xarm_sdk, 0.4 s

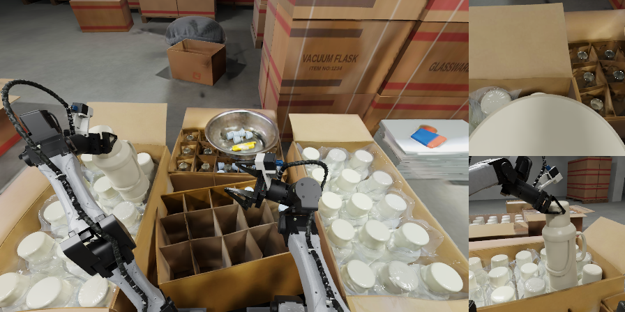R 273 -21 702, 31 94 12, 95 -31 -2, 92. L 456 415 683, 88 -8 -47, -9 -100 0, 85. Camera -80 -5 1142, 70 -3 -71, -2 -100 2
right.set_servo_cartesian([272.8, -20.5, 701.7, -7.7, -83.0, -100.4])
right.set_gripper_position(841)
left.set_servo_cartesian([456.1, 414.8, 682.9, -179.4, -61.9, -5.8])
left.set_gripper_position(774)

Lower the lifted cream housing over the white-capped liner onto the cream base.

right.set_gripper_position(850)
left.set_servo_cartesian([480.5, 414.4, 598.2, -182.2, -54.6, -11.5])
left.set_gripper_position(400)
